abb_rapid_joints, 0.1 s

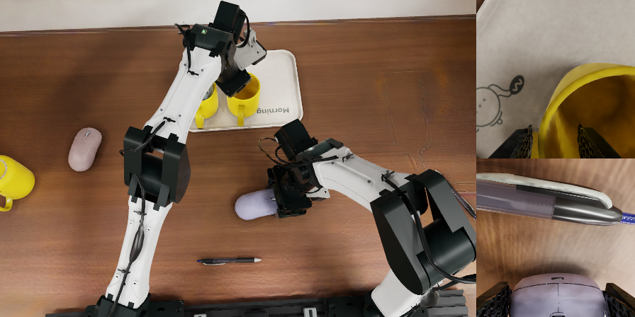R joints 26 104 54 -35 -21 107, 248 -57 24, -9 35 -93, -98 -20 2, 60. L joints -22 149 143 -66 4 31, 526 32 90, 26 -17 -95, -78 -61 -10, 27. Camera 24 31 907, 35 -1 -94, -3 -100 -1
T_ROB_R: MoveAbsJ [26.2,103.8,54.2,-34.9,-20.8,106.5], vmax, fine, tool0;
T_ROB_R: g_MoveTo 60.1;
T_ROB_L: MoveAbsJ [-22.3,149.4,143.1,-66.5,3.9,31.0], vmax, fine, tool0;
T_ROB_L: g_MoveTo 27.5;

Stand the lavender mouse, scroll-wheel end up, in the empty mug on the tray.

T_ROB_R: MoveAbsJ [28.5,98.6,59.0,-40.3,-16.3,106.1], vmax, fine, tool0;
T_ROB_R: g_MoveTo 40.2;
T_ROB_L: MoveAbsJ [-22.2,146.3,143.9,-68.9,3.9,31.1], vmax, fine, tool0;
T_ROB_L: g_MoveTo 28.3;
